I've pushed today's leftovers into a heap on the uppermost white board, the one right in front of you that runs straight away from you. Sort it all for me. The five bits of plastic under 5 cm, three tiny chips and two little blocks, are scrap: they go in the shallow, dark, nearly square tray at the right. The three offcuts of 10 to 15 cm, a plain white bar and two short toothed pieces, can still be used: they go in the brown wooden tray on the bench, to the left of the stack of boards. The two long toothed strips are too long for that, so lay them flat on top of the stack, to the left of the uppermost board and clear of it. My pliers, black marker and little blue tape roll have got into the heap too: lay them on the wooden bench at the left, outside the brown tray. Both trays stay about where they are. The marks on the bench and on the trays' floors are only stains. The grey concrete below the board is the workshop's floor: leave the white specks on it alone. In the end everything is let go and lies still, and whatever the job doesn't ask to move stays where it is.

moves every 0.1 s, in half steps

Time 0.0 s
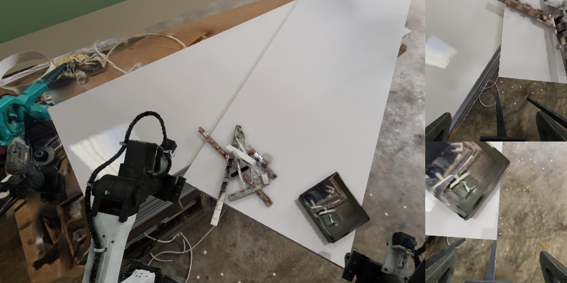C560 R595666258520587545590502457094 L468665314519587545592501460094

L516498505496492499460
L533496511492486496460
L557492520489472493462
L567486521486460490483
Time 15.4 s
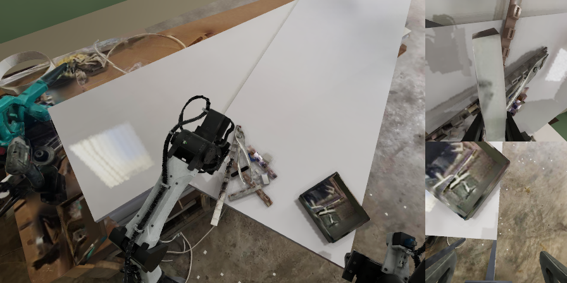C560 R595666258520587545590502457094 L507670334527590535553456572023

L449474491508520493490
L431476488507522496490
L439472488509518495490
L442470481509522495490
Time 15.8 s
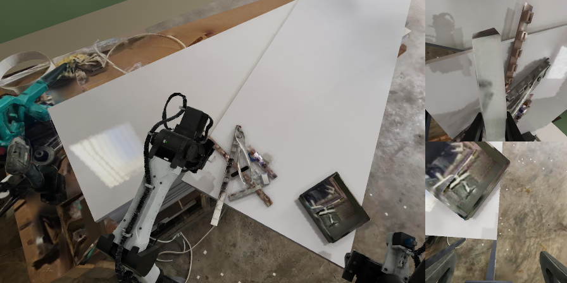C560 R595666258520587545590502457094 L496669335528590534556456570023

L439478471506524498490
L425482469502524499490
L436484470502520499490
L439484467502522499490
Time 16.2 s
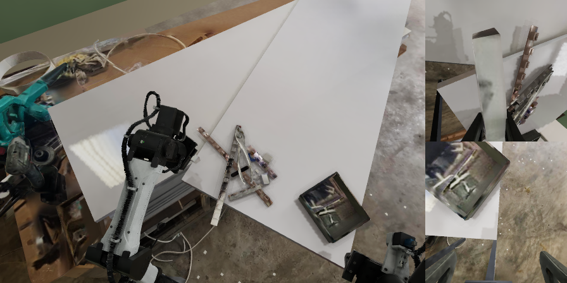C560 R595666258520587545590502457094 L484669334529590533559456568023

L438486463504524499490
L425486463506524498490
L441486466506522498490
L447484464510524499490
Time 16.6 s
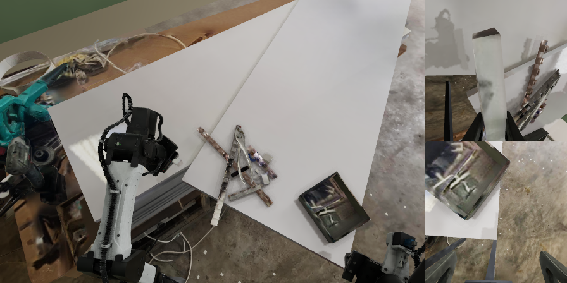C560 R595666258520587545590502457094 L471669332529590532562457565023

L445486465515524500490
L434488462517524501490
L444484469517520501490
L449482470518522503490
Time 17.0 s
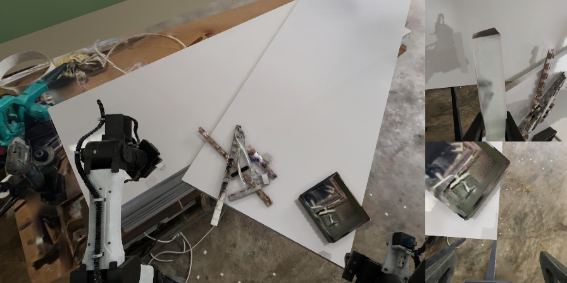C560 R595666258520587545590502457094 L459669328529589535566455561023

L447486471518524505490
L435490468519522507490
L449488470519520507490
L455486470519522509490
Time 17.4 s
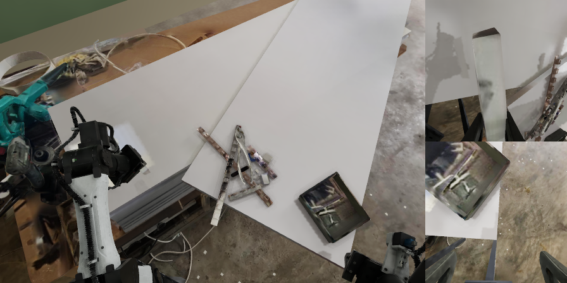C560 R595666258520587545590502457094 L446670326526589538570455556023

L451484469520524510490
L435486468519522515490
L452488473517520514490
L456490472515522514490
